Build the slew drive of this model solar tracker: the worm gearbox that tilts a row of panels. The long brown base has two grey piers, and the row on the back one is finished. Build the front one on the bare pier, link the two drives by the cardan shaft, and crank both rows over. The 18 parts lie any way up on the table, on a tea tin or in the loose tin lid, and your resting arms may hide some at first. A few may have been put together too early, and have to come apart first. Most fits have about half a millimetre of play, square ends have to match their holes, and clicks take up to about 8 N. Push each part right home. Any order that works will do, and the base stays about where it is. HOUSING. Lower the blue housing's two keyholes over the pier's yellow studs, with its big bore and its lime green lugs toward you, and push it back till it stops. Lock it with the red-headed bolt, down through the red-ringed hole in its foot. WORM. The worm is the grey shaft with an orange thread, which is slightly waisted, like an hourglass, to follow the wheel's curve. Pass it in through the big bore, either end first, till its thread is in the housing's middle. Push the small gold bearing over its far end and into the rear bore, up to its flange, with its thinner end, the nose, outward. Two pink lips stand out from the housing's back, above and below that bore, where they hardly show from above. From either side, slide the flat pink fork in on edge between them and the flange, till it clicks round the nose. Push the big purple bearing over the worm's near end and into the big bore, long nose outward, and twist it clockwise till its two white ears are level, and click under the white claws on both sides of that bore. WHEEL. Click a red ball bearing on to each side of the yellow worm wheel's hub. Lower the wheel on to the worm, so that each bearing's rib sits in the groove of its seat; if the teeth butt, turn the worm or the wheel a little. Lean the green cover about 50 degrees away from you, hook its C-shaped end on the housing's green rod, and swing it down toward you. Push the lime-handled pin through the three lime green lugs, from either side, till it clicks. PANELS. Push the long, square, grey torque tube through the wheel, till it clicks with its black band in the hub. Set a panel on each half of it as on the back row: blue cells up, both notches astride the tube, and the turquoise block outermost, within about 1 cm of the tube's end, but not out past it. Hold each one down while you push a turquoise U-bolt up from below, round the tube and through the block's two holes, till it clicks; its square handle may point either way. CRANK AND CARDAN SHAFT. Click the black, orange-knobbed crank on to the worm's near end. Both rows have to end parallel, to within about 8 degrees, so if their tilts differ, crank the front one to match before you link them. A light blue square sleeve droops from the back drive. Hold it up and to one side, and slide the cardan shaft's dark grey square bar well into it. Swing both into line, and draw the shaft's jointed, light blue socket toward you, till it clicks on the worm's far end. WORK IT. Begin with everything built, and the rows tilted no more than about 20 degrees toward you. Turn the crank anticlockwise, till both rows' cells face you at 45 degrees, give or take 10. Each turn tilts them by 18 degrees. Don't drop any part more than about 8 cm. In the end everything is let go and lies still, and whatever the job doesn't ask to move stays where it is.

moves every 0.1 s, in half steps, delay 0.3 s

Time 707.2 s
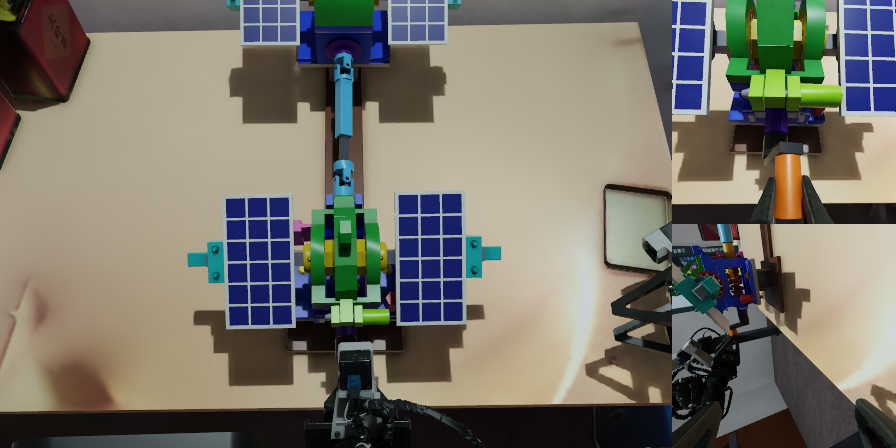C566 R583689303407536498536593494094 L509681287501551586600495502018

L465502500505500515490
L471504500503500515490
L475504501503500513490
L484502500500500510490
L490502500501500506490
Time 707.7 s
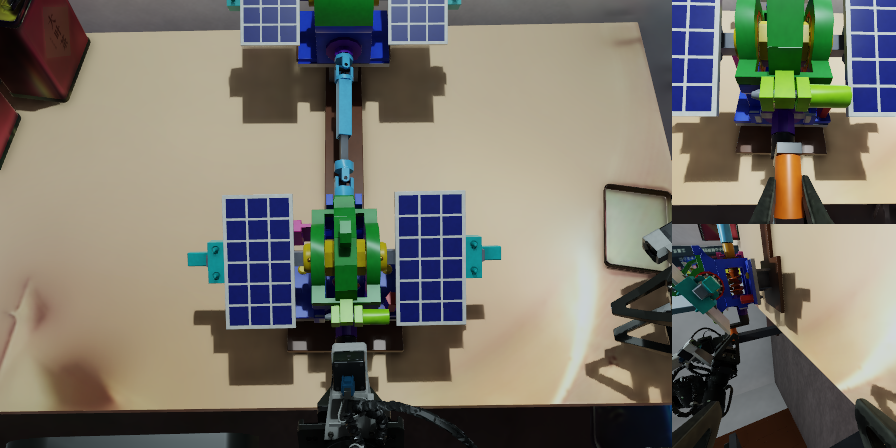C566 R583689303407536498536593494094 L506681287500550587600497502018

L496502501
hold
hold
hold
L496502499501500496490
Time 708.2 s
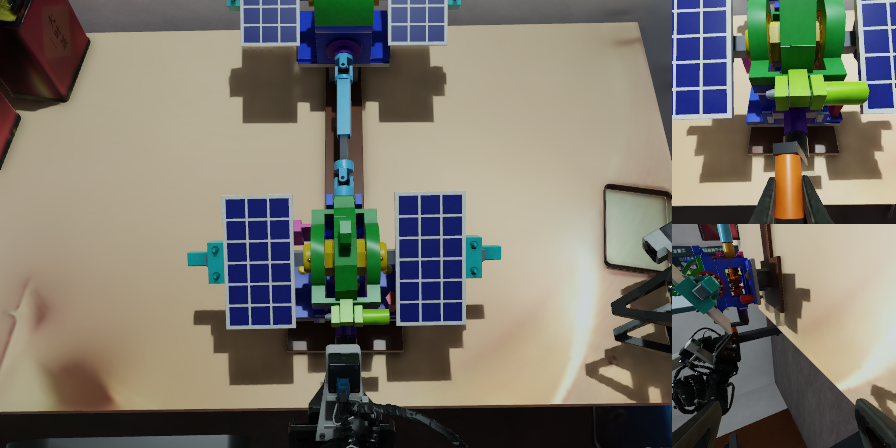C566 R583689303407536498536593494094 L504681287497550587600502502018

L490502500499500494490
L482506500500500492490
L484506498498500489490
L488508499499500487490
L486512499500500490490
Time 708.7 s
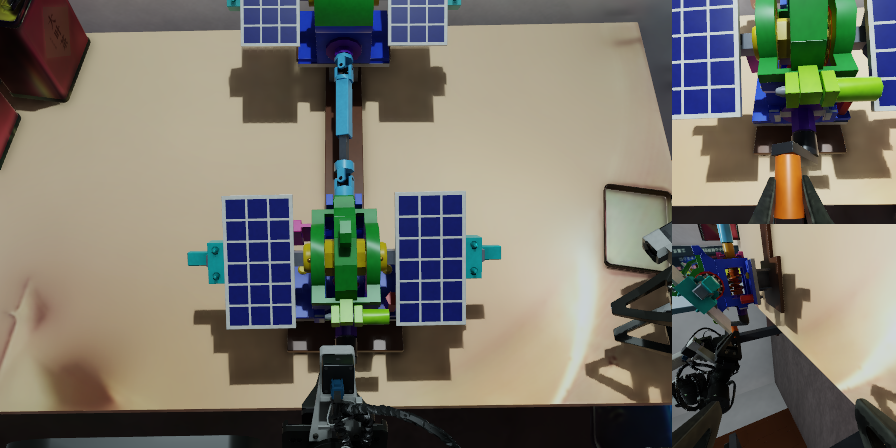C566 R583689303407536498536593494094 L501682287496549587600504502018

L484522500
L482530500
L484540498
L486548499
L492556500
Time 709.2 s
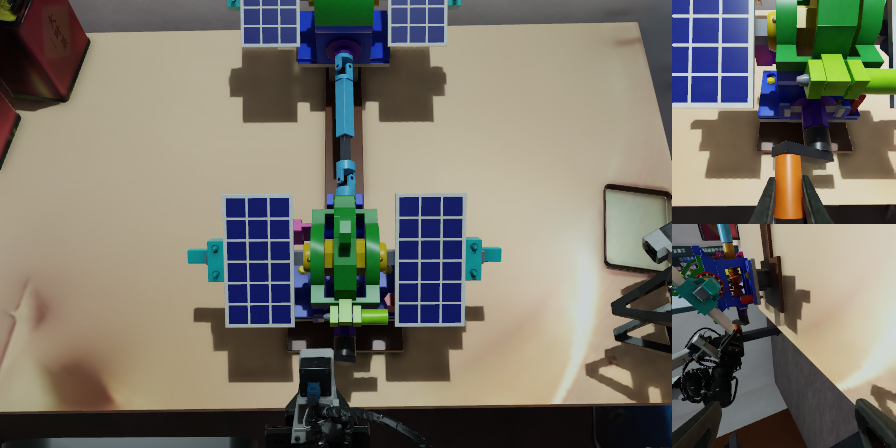C566 R583689303407536498536593494094 L498685287499549587600498502018

L500556500
L512554501
L520552501
L529548500
L535544498
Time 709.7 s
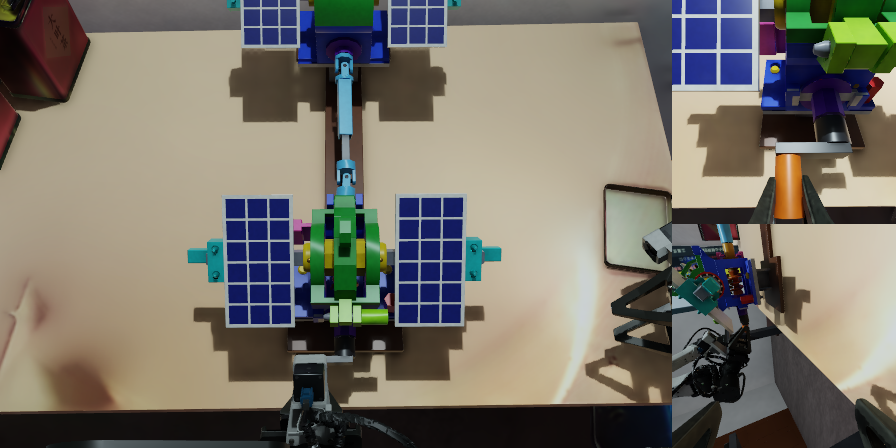C566 R583689303407536498536593494094 L497691287499549587600499502018

L544538498495500495490
L549534499495500495490
L556526498495500495490
L560520499495502493490
L562510498494502490490
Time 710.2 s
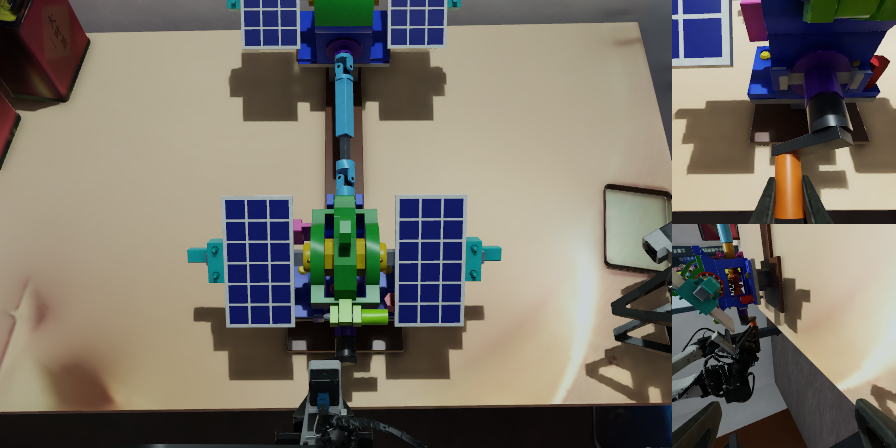C566 R583689303407536498536593494094 L500697287497548588600502502018

L564502498496500489490
L564492500498500491490
L561484502500500492490
L551476503501500494490
L540472503
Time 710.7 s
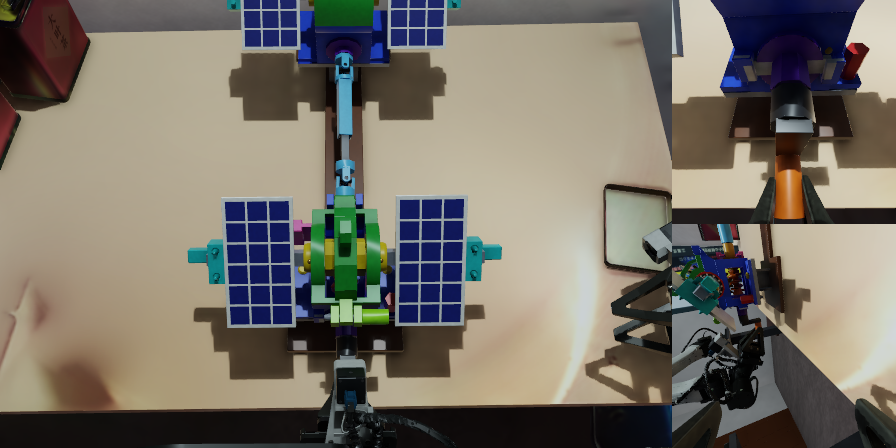C566 R583689303407536498536593494094 L506698287497550586600502502018

L534464502
L533456501503500495490
L526448502504500493490
L522438501504500493490
L516432502504500493490
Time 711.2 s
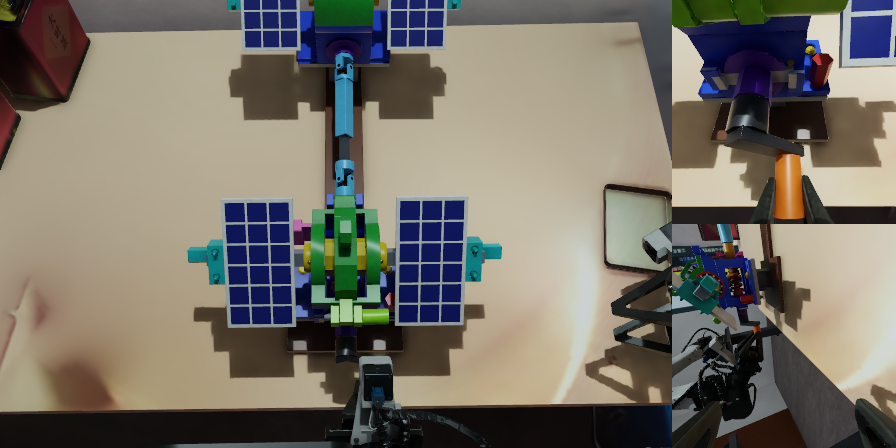C566 R583689303407536498536593494094 L512696287497551586600503502018

L504434501
L487444501
L479456501
L475464501
L473472500
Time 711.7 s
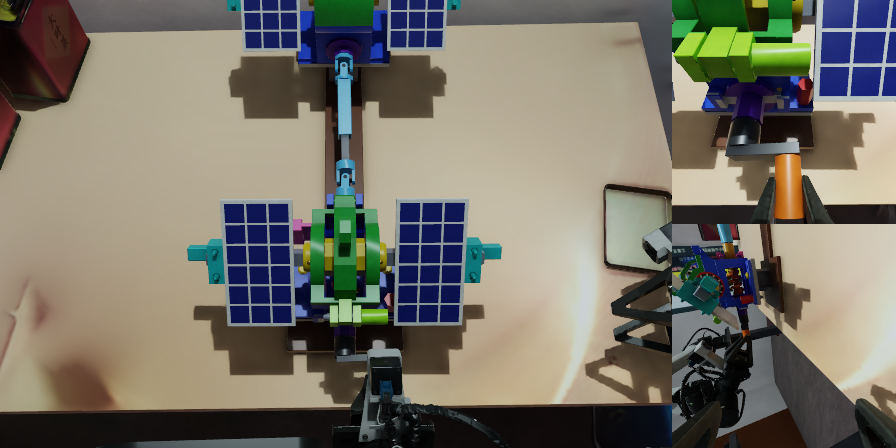C566 R583689303407536498536593494094 L514688287498551586600499502018

L475480501
L478486499
L484490500
L486494499
L486494499
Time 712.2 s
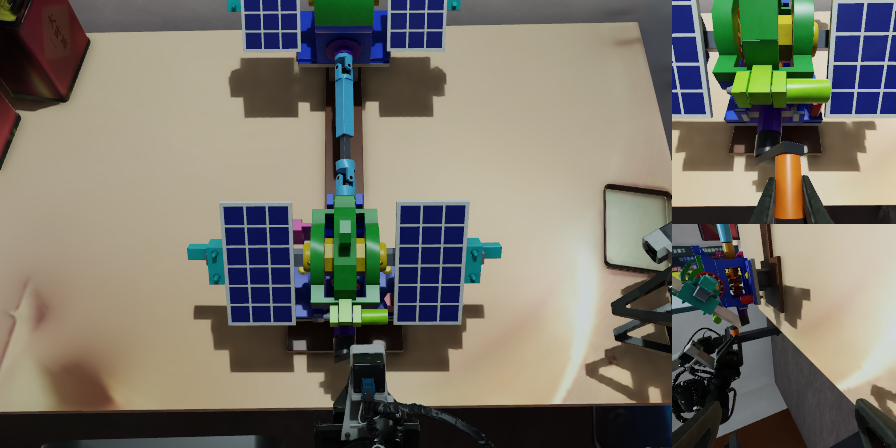C566 R583689303407536498536593494094 L510682287498549587600499502018

L490496498
L494498499
L498498500497500493490
L500498498497500493490
L506498499497500493490
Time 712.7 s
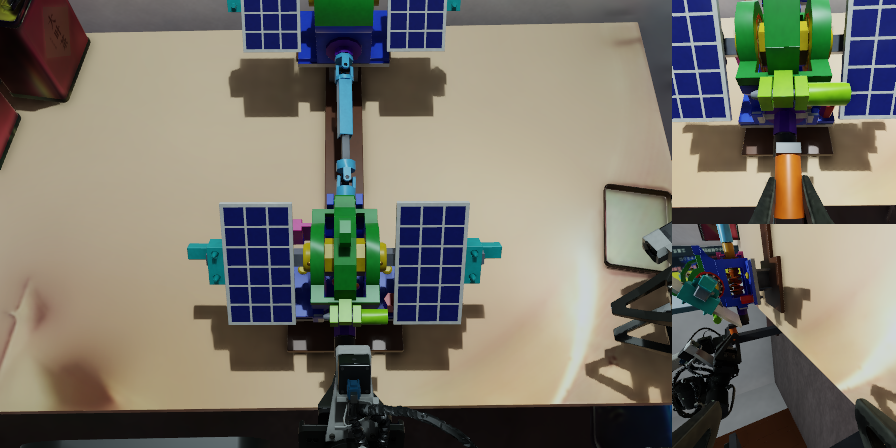C566 R583689303407536498536593494094 L506681287498549587600502502018

L513498499498500491490
L513498499498500491490
L513498499498500491490
L513498499498500491490
L513498499498500491490
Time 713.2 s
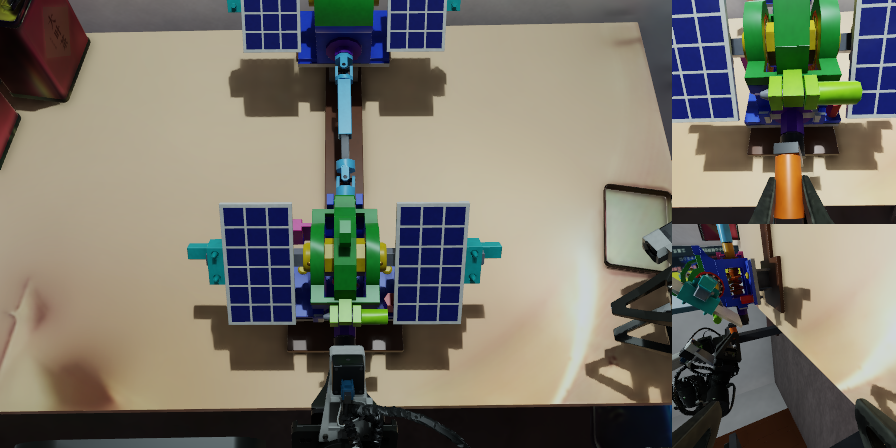C566 R583689303407536498536593494094 L504681287497549587600503502018

L511498498498500491490
L508498500497500493490
L506500499
hold
hold
hold
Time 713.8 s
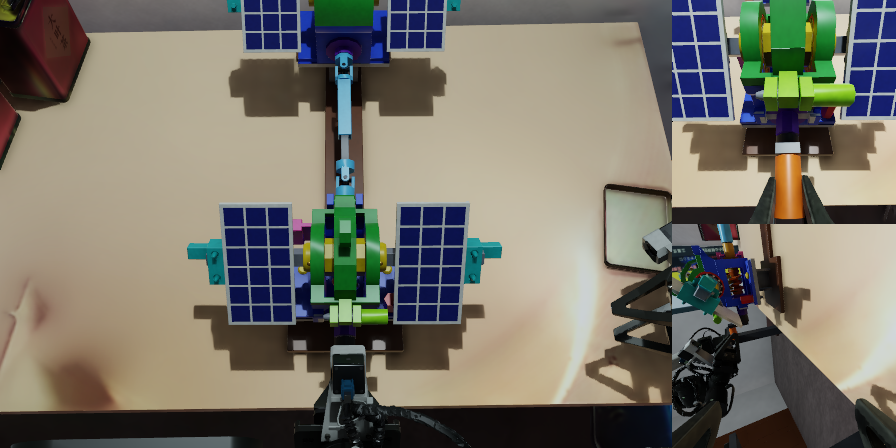C566 R583689303407536498536593494094 L506681287499549587600500502018

hold
L500500498500500500540
L500500498500500500540
L500500498502500500533
L500500498502500500505
L499492485
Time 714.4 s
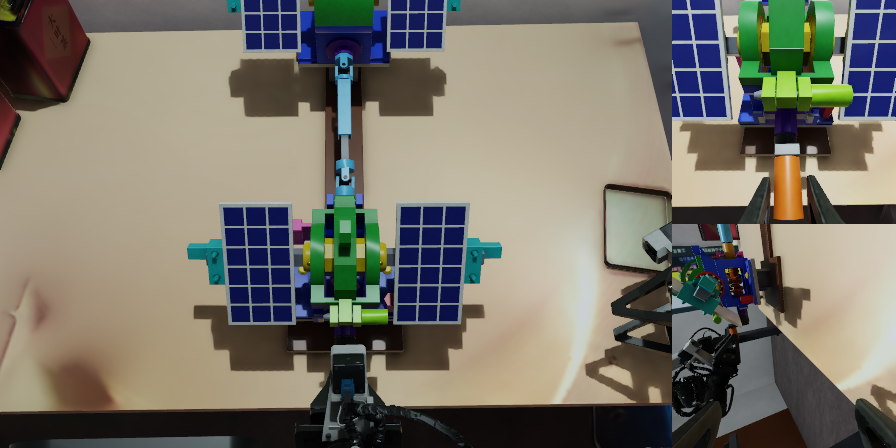C566 R583689303407536498536593494094 L506681287499549587600499502041

L500486471
L497472452
L498458438501500504500
L475436437
L450420441499498506500
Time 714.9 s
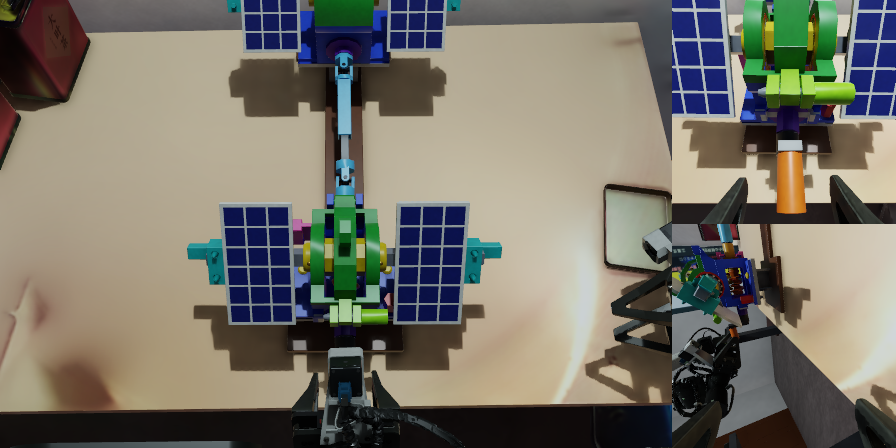C566 R583689303407536498536593494094 L506680285499549587600498502059

L421410451500496508500
L401410459501496513500
L390424471502496517500
L390436479504496519500
L416460489504496519500
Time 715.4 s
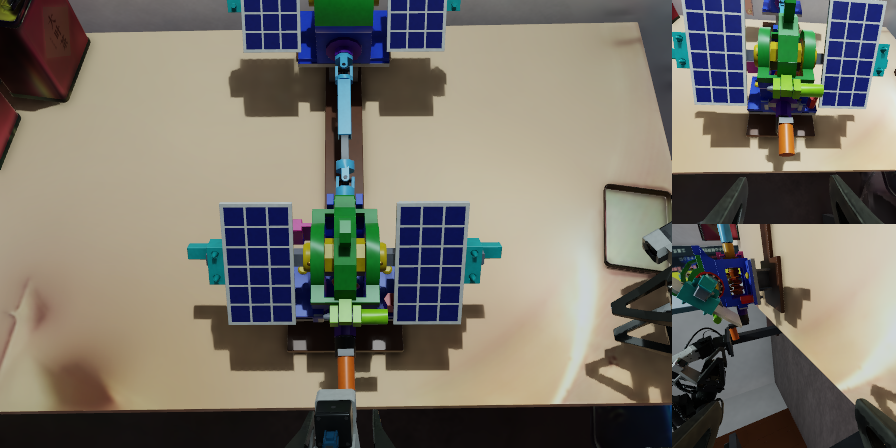C566 R583689303407536498536593494094 L504666273504550587600491501059

L441482497504496519500
L461498501504498519500
L469502501504498519500
L473502500504500517500
L475502501502500517500
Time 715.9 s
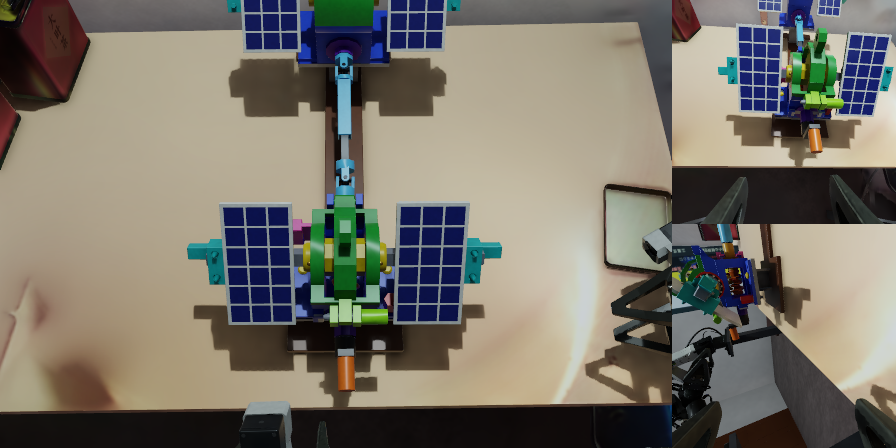C566 R583689303407536498536593494094 L492656269502550587600492502059

L480504499503500515500
L485504501501500513500
L490504500502502509500
L494506501501502506500
L498506502
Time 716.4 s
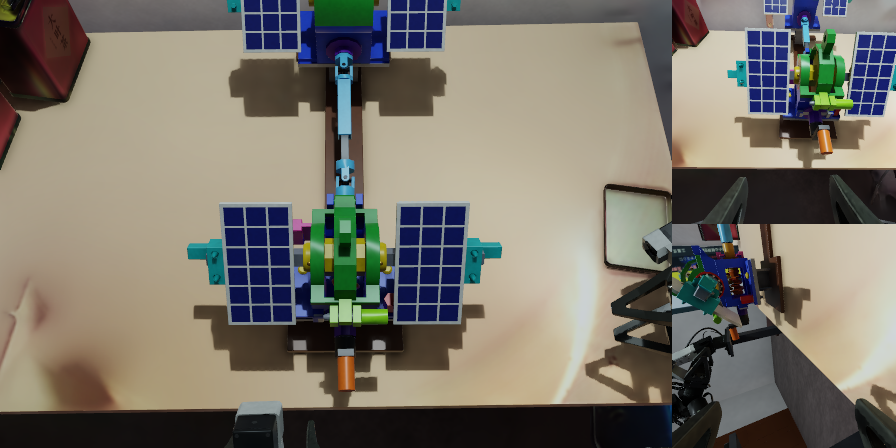C566 R583689303407536498536593494094 L489655269500549587600496503059

L502504500
L502504500
hold
hold
hold
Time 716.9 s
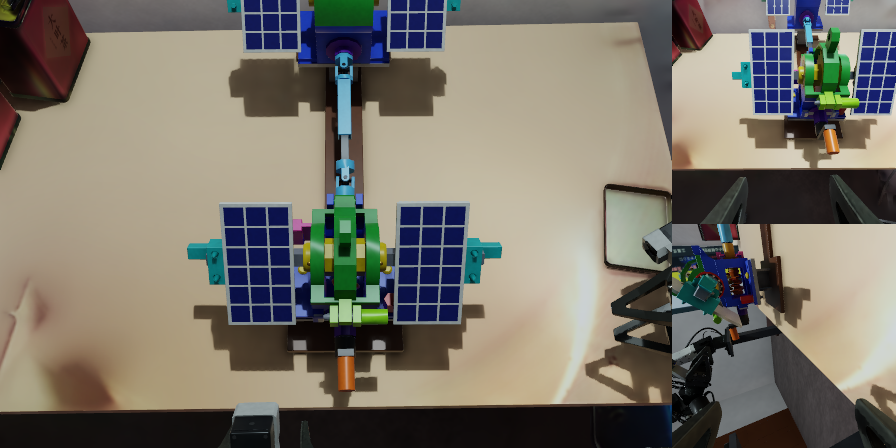C566 R583689303407536498536593494094 L488656269498549587600499502059

hold
hold
hold
hold
hold
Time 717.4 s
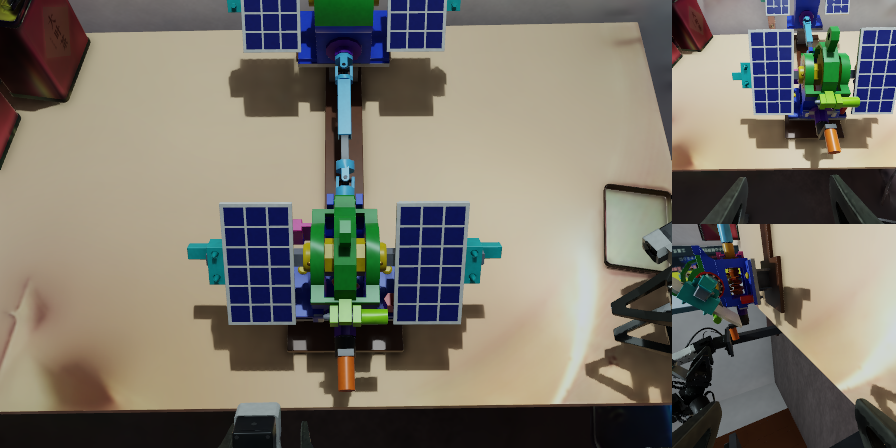C566 R583689303407536498536593494094 L488656269498549587600500502059

hold
hold
hold
hold
hold
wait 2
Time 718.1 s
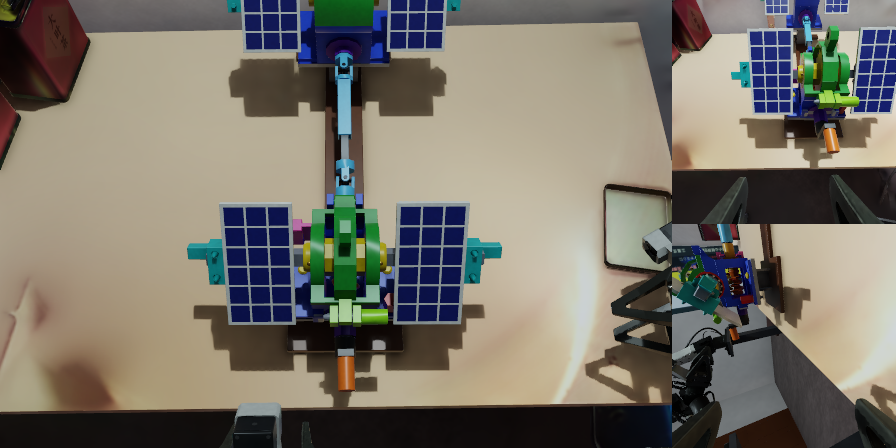C566 R583689303407536498536593494094 L488656269499549587600500502059

hold
hold
hold
hold
hold
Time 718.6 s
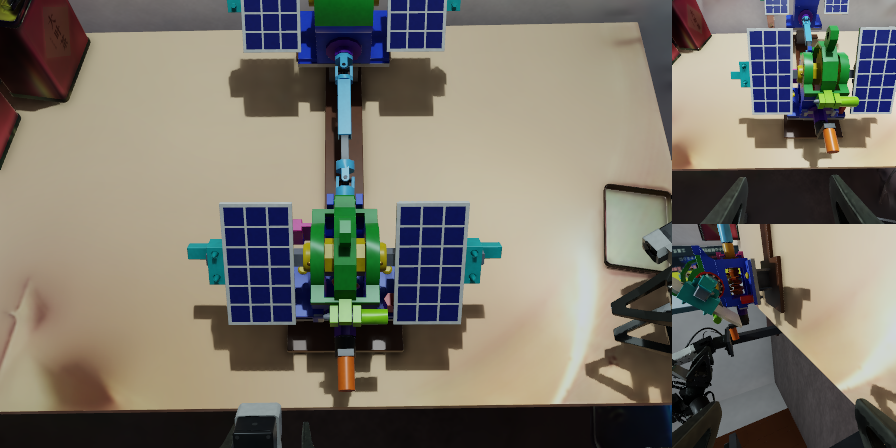C566 R583689303407536498536593494094 L488656269499549587600499502059

done
